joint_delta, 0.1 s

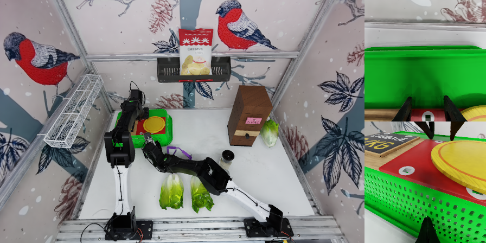R joints 60 161 131 7 32 12, 436 266 46, 85 41 -33, 43 -90 0, 0. L joints 0 135 126 -49 0 -2, 589 308 117, 53 2 -85, 3 -100 0, 40. Camera -130 67 884, 66 0 -75, -2 -100 -1

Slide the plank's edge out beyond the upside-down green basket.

R502499498504502501500 L506497476535499498499
